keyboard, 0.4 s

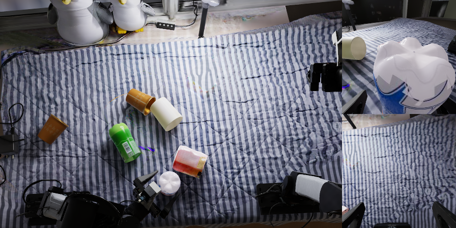R 401 774 362, -2 88 47, 100 0 3, 95. L -17 1044 118, 71 17 68, 70 -3 -72, 94. Camera 1097, 0 95 32, 100 0 0

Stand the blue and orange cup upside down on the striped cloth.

L> a31 r52 s30
